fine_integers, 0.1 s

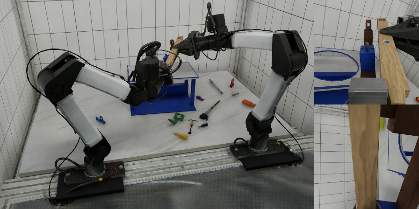R 339 -69 313, 48 83 -27, 1 -31 -95, 12. L 228 14 272, 89 -45 1, -44 -85 28, 24. Camera -759 259 685, 85 -19 -49, -22 -98 0
33915,-6916,31286,-18407,3372,-4815,1164,22758,1381,27156,18943,-1727,17845,2395

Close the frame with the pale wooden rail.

34523,-5670,31661,-18508,3261,-4770,0,22191,529,26600,18942,-2363,17618,0
